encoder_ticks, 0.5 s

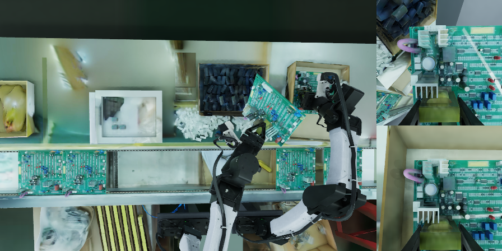R joints -21 139 118 -41 -8 -16, 553 -345 56, 49 -2 -87, -5 -100 0, 43. L joints -24 91 59 9 18 -108, 418 -83 225, 69 -63 -36, 53 8 85, 43. Camera 444 189 896, -2 -5 -100, -1 -100 5
1813,3631,3389,1582,1953,1868,43,1780,3080,2714,2155,2250,823,43

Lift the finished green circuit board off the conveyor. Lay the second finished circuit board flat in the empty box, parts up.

1812,3627,3368,1597,1956,1879,63,1780,3080,2714,2154,2250,823,0
